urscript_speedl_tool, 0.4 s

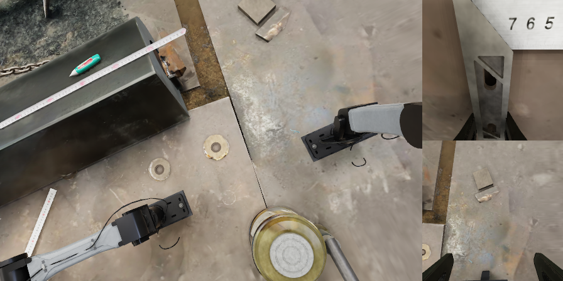R 200 440 387, -17 88 45, 93 -1 37, 92. L -738 834 -344, 0 99 -12, 30 11 95, 31. Camera 855, -15 98 14, 99 15 0

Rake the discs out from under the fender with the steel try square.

speedl(in_tool([0.000, 0.000, 0.000, 0.00, 0.00, 0.00]), a=5) # right
rq_move(0) # right
speedl(in_tool([0.085, 0.093, -0.010, 0.00, -0.01, 0.01]), a=5) # left
rq_move(182) # left
